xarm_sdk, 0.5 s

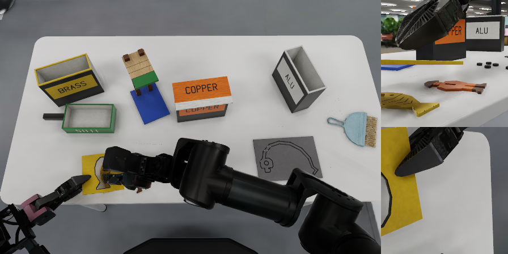R 315 237 71, 12 77 -63, 99 -12 4, 7. L 303 295 54, 65 -75 -16, -10 12 -99, 4. Camera 145 8 848, 37 -1 -93, 0 -100 1
right.set_servo_cartesian([315.4, 237.3, 70.6, 176.8, -50.7, 85.6])
right.set_gripper_position(62)
left.set_servo_cartesian([302.7, 295.0, 54.1, -99.0, 0.0, -139.2])
left.set_gripper_position(37)

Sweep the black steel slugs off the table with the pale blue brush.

right.set_servo_cartesian([361.3, 116.2, 61.6, 140.9, -37.8, 136.3])
right.set_gripper_position(401)
left.set_servo_cartesian([308.7, 295.9, 74.9, -99.0, 0.4, -139.2])
left.set_gripper_position(0)
